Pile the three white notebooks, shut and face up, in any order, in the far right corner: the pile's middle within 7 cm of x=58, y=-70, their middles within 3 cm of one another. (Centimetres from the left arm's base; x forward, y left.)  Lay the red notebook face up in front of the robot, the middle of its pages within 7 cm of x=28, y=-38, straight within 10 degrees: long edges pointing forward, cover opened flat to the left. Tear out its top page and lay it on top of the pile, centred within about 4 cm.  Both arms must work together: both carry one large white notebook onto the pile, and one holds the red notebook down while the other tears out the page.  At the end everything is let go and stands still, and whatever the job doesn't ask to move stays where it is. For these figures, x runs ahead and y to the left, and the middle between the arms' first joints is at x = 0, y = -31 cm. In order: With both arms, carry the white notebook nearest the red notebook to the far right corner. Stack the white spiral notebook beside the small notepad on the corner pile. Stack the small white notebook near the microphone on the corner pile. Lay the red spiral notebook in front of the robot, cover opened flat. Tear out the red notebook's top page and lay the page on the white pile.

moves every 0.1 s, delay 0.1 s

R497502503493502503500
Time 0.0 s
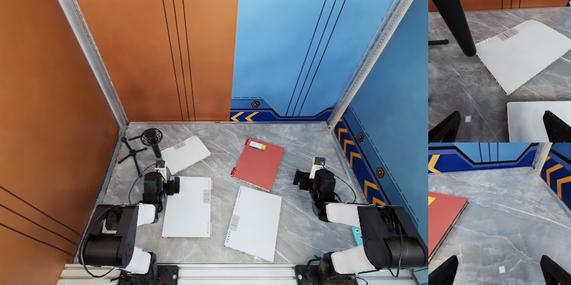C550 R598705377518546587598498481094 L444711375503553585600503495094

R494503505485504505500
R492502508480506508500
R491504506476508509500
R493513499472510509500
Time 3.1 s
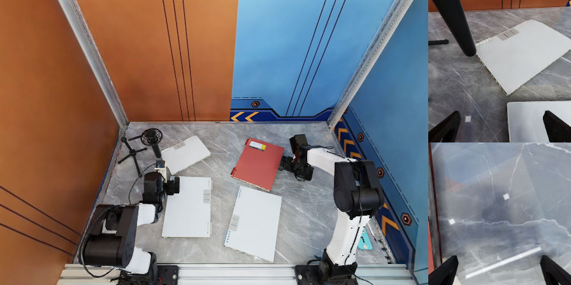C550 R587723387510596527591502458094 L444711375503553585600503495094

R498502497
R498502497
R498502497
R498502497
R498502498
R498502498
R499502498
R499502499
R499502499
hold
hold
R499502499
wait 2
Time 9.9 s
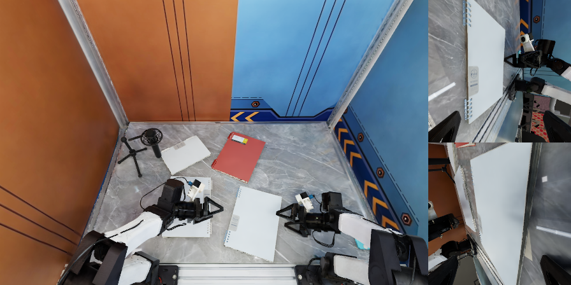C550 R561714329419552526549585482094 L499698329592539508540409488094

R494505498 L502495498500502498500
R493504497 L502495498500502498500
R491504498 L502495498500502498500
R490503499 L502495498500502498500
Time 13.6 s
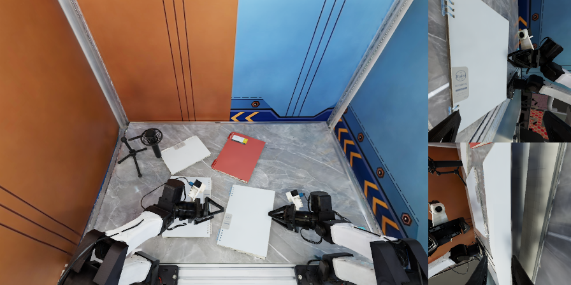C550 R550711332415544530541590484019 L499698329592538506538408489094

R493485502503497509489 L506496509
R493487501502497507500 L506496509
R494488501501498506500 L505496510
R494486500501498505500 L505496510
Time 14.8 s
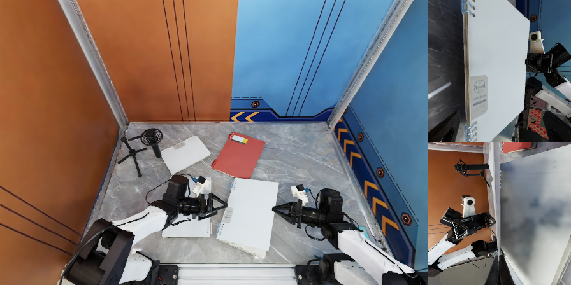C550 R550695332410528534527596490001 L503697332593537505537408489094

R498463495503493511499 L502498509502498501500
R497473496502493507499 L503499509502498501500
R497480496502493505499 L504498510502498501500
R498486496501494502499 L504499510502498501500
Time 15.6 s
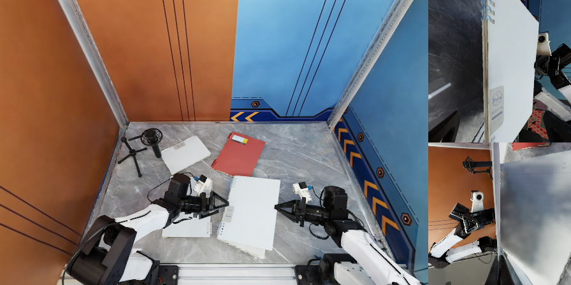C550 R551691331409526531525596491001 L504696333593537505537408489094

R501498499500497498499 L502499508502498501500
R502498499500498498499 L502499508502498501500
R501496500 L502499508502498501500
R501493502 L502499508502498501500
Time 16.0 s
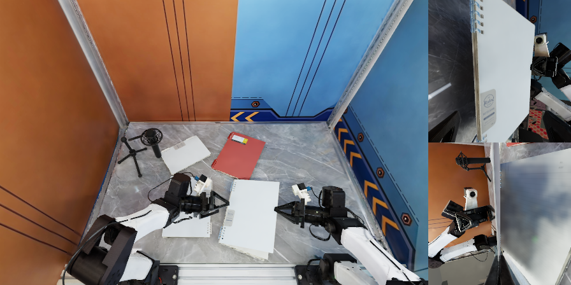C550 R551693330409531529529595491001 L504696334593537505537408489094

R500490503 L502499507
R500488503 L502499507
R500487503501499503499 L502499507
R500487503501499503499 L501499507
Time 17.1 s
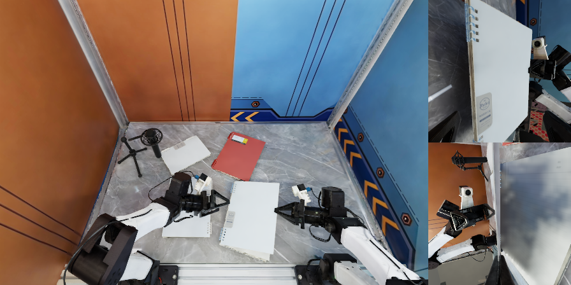C550 R551694330410532528531595490001 L505696335592538507538408488094

R500487504501499503499
R500487504501499503499
R500487504502499503499
R500487503502499503499 L508510495500499498500
R500487503502499503499 L514518492499499497500
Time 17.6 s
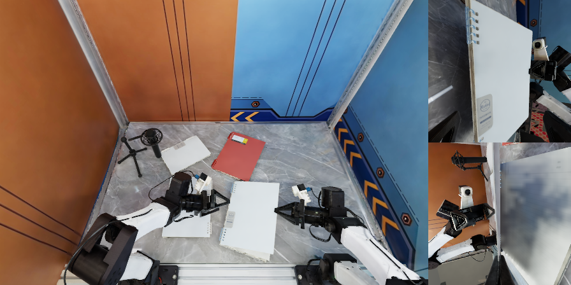C550 R551694330410533528531595490001 L505696336592538508538408487094

R500487503501499503499 L516525489498498497500
R500487503502499503499 L511521492498497497500
R500487504501499504499 L511508495501496496500
R500487504501499504499 L512499497502496495500
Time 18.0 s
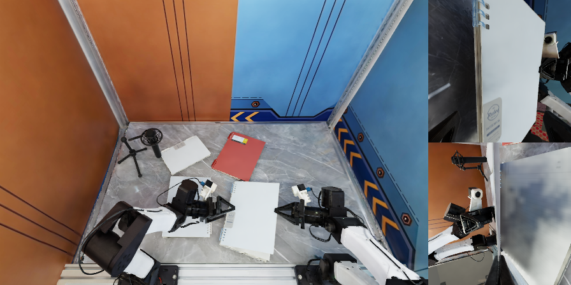C550 R551694330410533528531595490001 L510704332593537506537408490094

R500487504502499504499 L511498495501497496500
R499486503502499504499 L508500495500497497500
R499486503502499504499 L505503495499497498500
R499486503502499504499 L504504494499497499500
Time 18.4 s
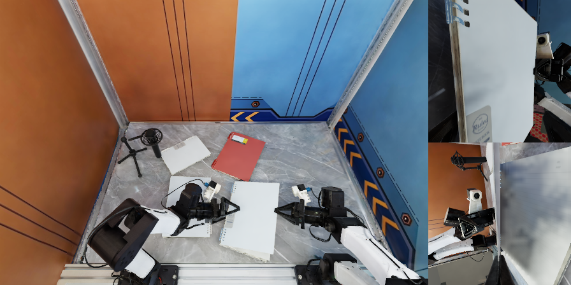C550 R551694330410533528531594489001 L515702331594532508533406488094

R499486503502499503499 L503505494498497499500
R499486503502499503499 L503505493498497499500
R499486503502499503499 L501505495498497500500
R500486504502499504499 L498506496
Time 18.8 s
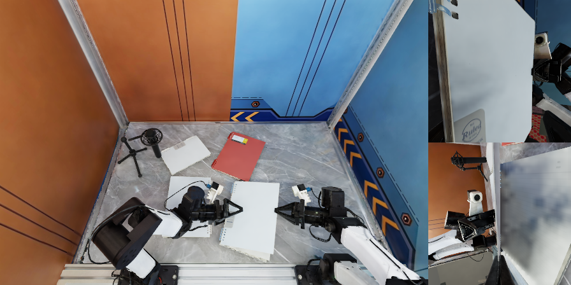C550 R552694330410533528531594490001 L517702330595531509532406489094

R500486504502499504499 L496505498
R499487503502499504499 L495506497
R499487503502498504499 L495506496
R499487503502498504499 L495506496
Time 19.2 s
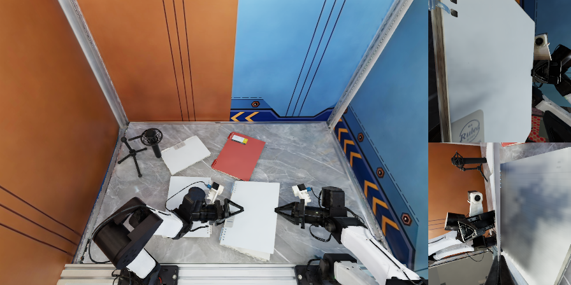C550 R552694330410533529531594489001 L518702330595530511531406490094

R499487503502498504499 L495507496
R499487502502498504499 L495506495
R499487502502498504499 L496506495
R498488501502498503499 L495507495
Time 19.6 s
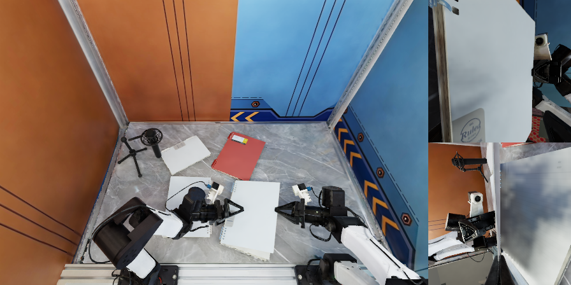C550 R552694331410533529531594489001 L518701330595530511531406490094

R498490500501498503499 L495507495
R498490499501498503499 L495507495
R498490499501498503499 L495507495
R498491499501498503499 L495507495
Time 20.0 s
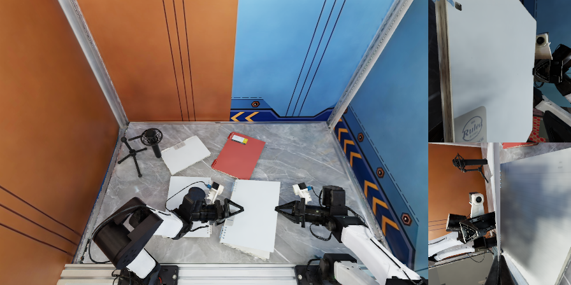C550 R552693331410533529531595490001 L518701330595530511531406490094

R498491499501498503499 L495507495
R498491499501498503499 L496505496
R497491499501498504499 L498502499
R498491499501498504499
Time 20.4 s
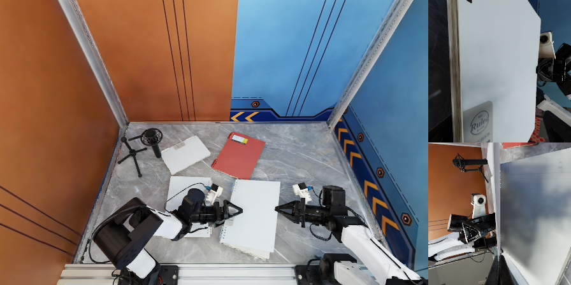C550 R552693331410533529531595490001 L517703329594531511532406491094

R498491499502498503499
R498491499502498503499
R498491499502498503499
R498491499501498503499
R498492499501498503499
R511487495501498503540 L498503500500500500460
R525483491501498503540 L498504500500500500460
R534481487501494503540 L499504500500501499460
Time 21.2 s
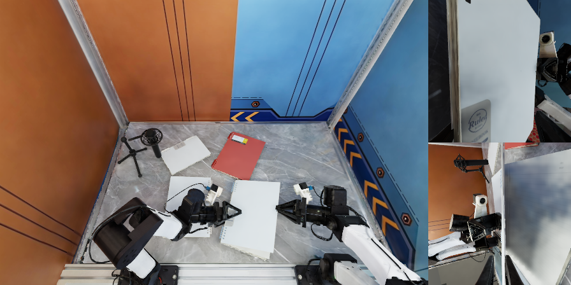C550 R554691332411532531530595490027 L517704329594532510533406492066

R533484477501488503540 L500502501501501498460
R517494475499487504539 L500500501502501498461
R508495480501490505520 L500498502503501497480
R502493490504494505500 L500497503503501497500
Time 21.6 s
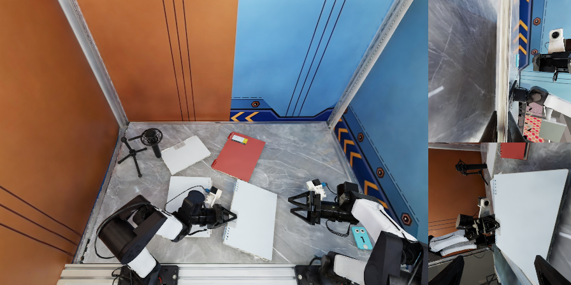C550 R565690333410533528531594489083 L516707328593534510535406494010

R497496497504496504500 L500496504504501496500
R497499504502499504500 L500496504504501497500
R498501509500501505500 L499497503504501497500
R499502512500502504500 L501486513502502494500
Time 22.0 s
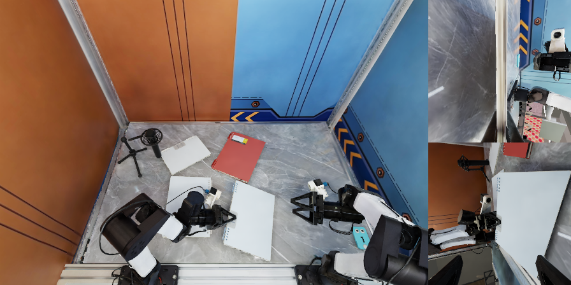C550 R566690333409532527531595493084 L516708328594534510534406494009

R499503513499502505500 L503476522501502490500
R499504514499503505500 L506467530500503487500
R499505514498503505500 L510459533501505485500
R499505514499503505500 L512456531502507482500
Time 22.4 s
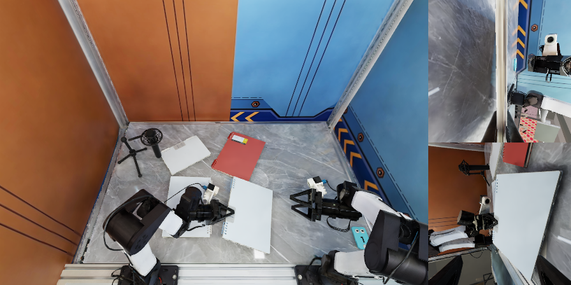C550 R567692337409531529530595495084 L515707334595530511531405498009

R499507512498503505500 L511456528503508481500
R499508512497502506500 L510459526503508480500
R499508511497502506500 L510459526504508479500
R485506512497501505500 L510456527505508478500
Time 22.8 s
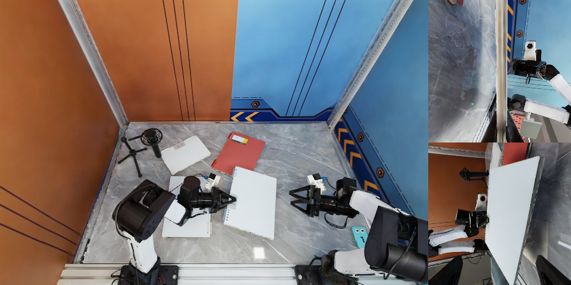C550 R568694342410529532529595494084 L517701344598518509518402503009

R471504512498501504500 L508454528506507478500
R461498512499500504500 L505462519507506484500
R465492518500503503500 L503472509508505490500
R479491522501505502500 L502480501508505495500
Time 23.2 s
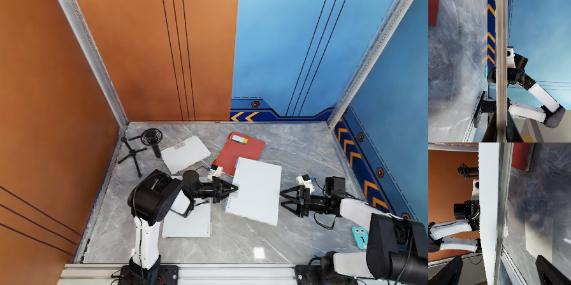C550 R560697342408528528526596492084 L519696352600504506504400506009

R487487520501506501500 L502487500508504498500
R492484516501505500500 L502490502508503499500
R491484510501504500500 L502492503508502500500
R493484508501503499500 L502490504508502499500
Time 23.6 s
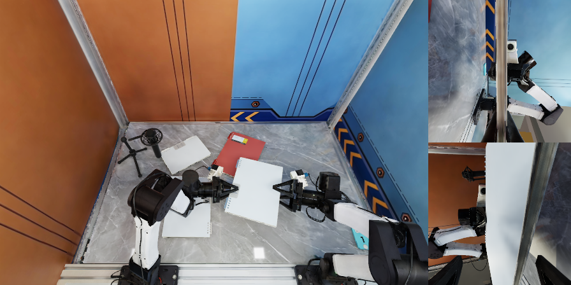C550 R553693347408526530524597491084 L519695351600504504503400505009

R496485508501503499500 L502488504508501499500
R498487507 L502485504508501498500
R498488505 L502484504508502497500
R498486505 L501485504507502497500
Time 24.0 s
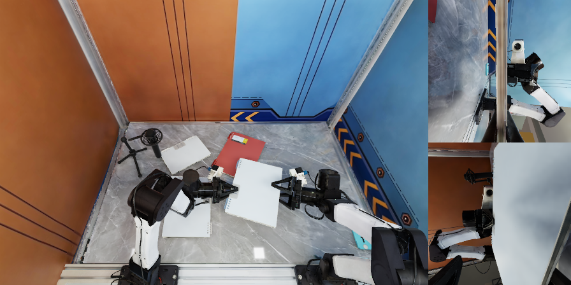C550 R552690348409526531524596489084 L519696351600505503505400505009

R497483505503500499500 L501485504507501497500
R496483504504499500500 L501486504507501498500
R497485503505499500500 L501488503506501498500
R497487502505499500500 L501489503505501499500
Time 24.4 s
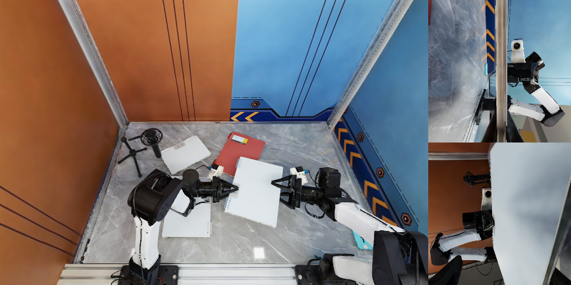C550 R551689348410528532525596486085 L519695352600504503504400503009

R497487503505499500500 L501489503505501499500
R497487503505498501500 L501489503505501499500
R497488503505498501500 L501490503505501499500
R497488503505498501500 L501490503505501499500
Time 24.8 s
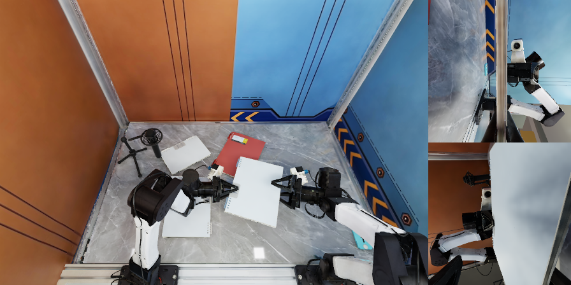C550 R551689348410528532525596486085 L519695352600504503504400503009

R497488503505498501500 L501490503504501499500
R497489502505498501500 L501491502504501499500
R497489502505498501500 L501491502504501499500
R497489502505498501500 L501491502504501499500
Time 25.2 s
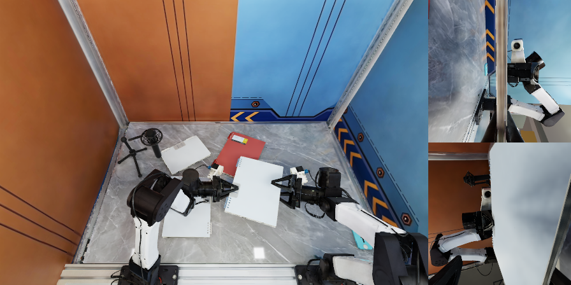C550 R551688349410528533525596486085 L519695352600504503504400502009

R497489502505498501500 L501491502504501499500
R497489502505498501500 L501491502504501499500
R497489502505498501500 L501491502504501498500
R497490502505499501500 L501492502504501499500
R498492501504499501500 L502493501504501499500
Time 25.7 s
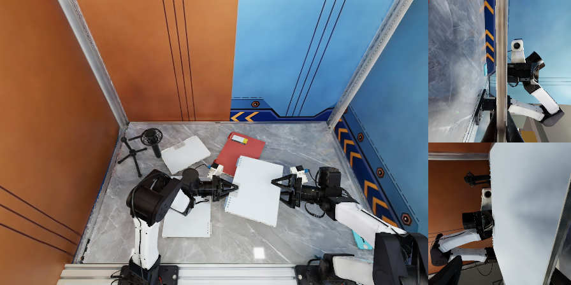C550 R551688349410528533525596487085 L519694352600504503504400502009

R498493501503499501500 L502494501503501499500
R498495501503499500500 L502496501
R498495501503499500500 L501496502
R499495501503499500500 L501496501
R499496500 L502496501
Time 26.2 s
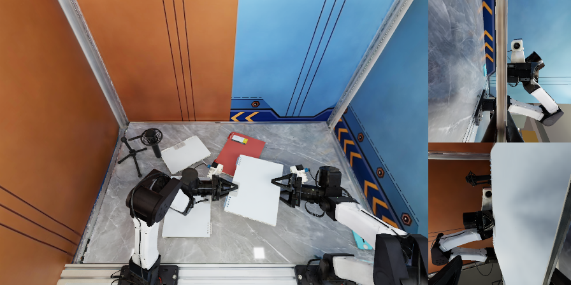C550 R551687349410527533525596489085 L518693352600503503503400500009

R499496500 L502496501
R499496500 L502497501
R499496500 L502497501
R499497500 L502497501
R499497500 L502497501
R499497500 L502497501
R499497500 L502497501
R499497500 L501497501
R499498500 L501498501
hold
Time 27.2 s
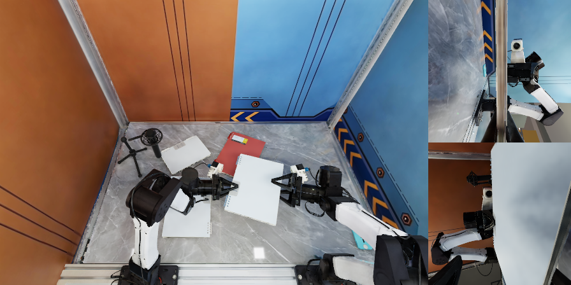C550 R551686349410527533525596490085 L519693353600502503502400499009

hold
hold
R500502500501499500460 L501495500501500500540
R501505499501499501460 L501491500501500500540
R502509499500499500460 L500486500501500500540
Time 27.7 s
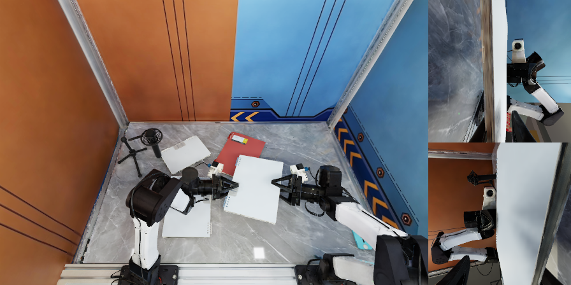C550 R551685349409526533525597491057 L519693353600503503503400500036

R504514499499500500460 L500480500502500499540
R505519498497501499469 L500479500502500499539
R506521498497502499488 L500481500501500499519
R506521497496502500500 L485490499499499504500
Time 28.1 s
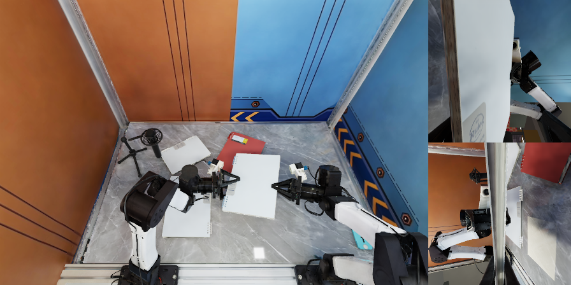C550 R550685349408525532524597495008 L519688353600502503502400497092

R506521497496502500500 L470498499498499509500
R507520497497502499500 L457502497498499513500
R508521498495503498500 L464506497498498510500
R509526498493505497500 L463513493497499510500
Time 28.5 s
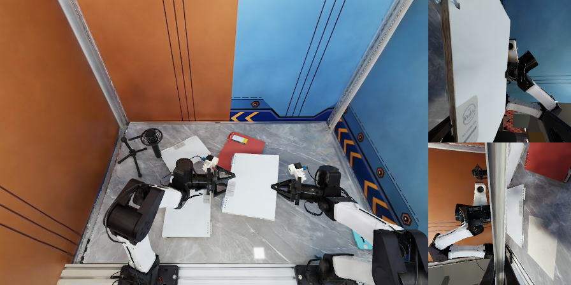C550 R550685349407522529522597499008 L512683354599509505509401495094

R510529498492506497500 L462519490496501511500
R509527497493505498500 L454522490494500512500
R508522498495504498500 L466517490494501509500
R515508506497508499500 L468516487495502507500
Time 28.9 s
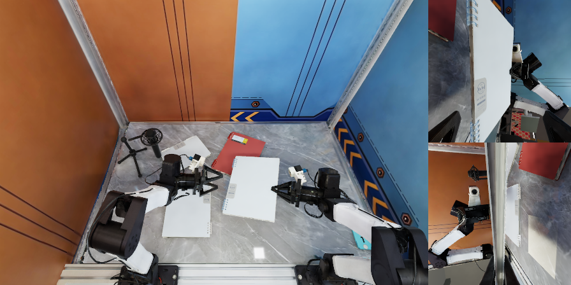C550 R550688348408524530523597495008 L501685354598518509519402494094

R522495513498512500500 L466517485495503507500
R528486518498516501500 L458517486495502507500
R521488514498513501500 L468511487496502505500
R524493517498512501500 L469512483495503504500
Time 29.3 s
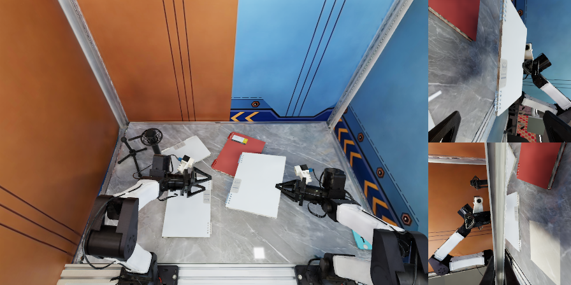C550 R556686351410523538522597493008 L488689355595528511529404494094

R529500521497513500500 L467516480493503504500
R536502527497515500500 L459517483492502505500
R528504521497511500500 L469514484492501503500
R528509521497510500500 L471515481492502504500
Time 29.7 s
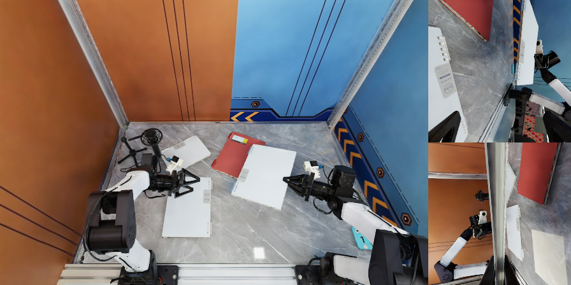C550 R563683357415522548520598492008 L477691354593534511535407493094

R532513523497511500500 L468515480492502505500
R539515528497512499500 L460516484492501506500
R531511522499510499500 L469513485492500504500
R530510521501509498500 L472513481492502504500
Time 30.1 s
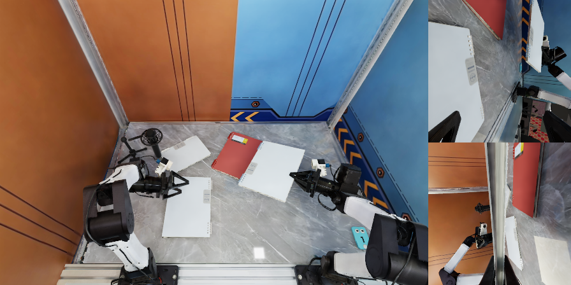C550 R572686363420523555518597486008 L465694353591540513541409492094

R533511522501509498500 L470513481492502504500
R540514527500511498500 L461514484492500505500
R533512521500509498500 L471511486491500503500
R531511520500509498500 L473510483491501503500
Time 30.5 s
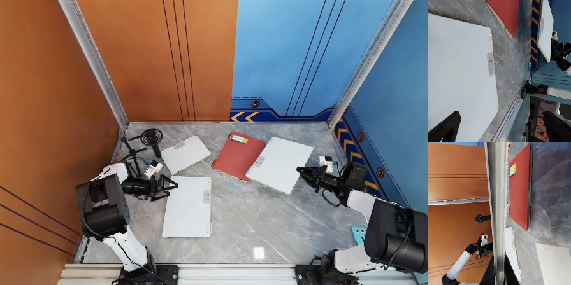C550 R581688370424523561518597485008 L454698352587547514548413491094

R532512522500510498500 L471511483491501503500
R539514528499512497500 L463513484490500503500
R533513522499511498500 L472510485490499501500
R533512524497511497500 L491514485490500498500
